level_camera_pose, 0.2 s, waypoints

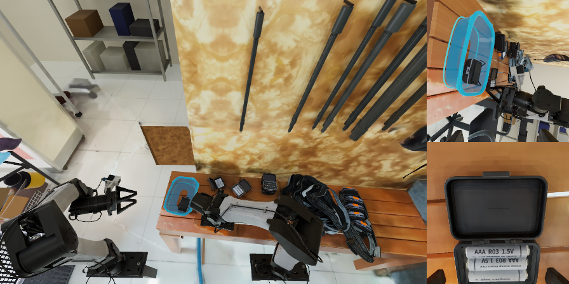R 17 819 232, 2 99 13, 99 0 -15, 87. L -318 692 287, 88 34 32, 32 -94 13, 62. Camera 846, 0 77 64, 100 0 0
R504705308502599513599500485087 L420673322588534532532406513062

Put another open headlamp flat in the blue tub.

R504706309502599513599500487087
